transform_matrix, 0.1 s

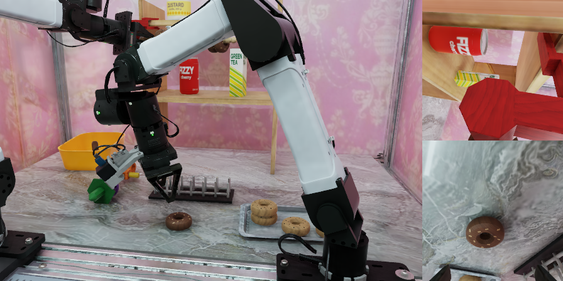R 143 14 84, 14 -16 -98, 87 49 4, 74. L 427 124 377, 76 -63 -16, 16 -7 99, 13. Camera -508 -185 358, 96 15 -25, 16 -99 0
right matrix: -0.468 0.873 0.140 0.143 0.858 0.486 -0.164 0.014 -0.212 0.043 -0.976 0.084; gripper: 0.074
left matrix: 0.629 0.157 0.761 0.427 0.776 -0.067 -0.627 0.124 -0.047 0.985 -0.164 0.377; gripper: 0.013

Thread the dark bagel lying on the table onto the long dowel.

right matrix: -0.474 0.870 0.135 0.142 0.841 0.493 -0.224 0.001 -0.262 0.007 -0.965 0.078
left matrix: 0.629 0.156 0.761 0.427 0.776 -0.067 -0.627 0.124 -0.047 0.985 -0.164 0.377; gripper: 0.000
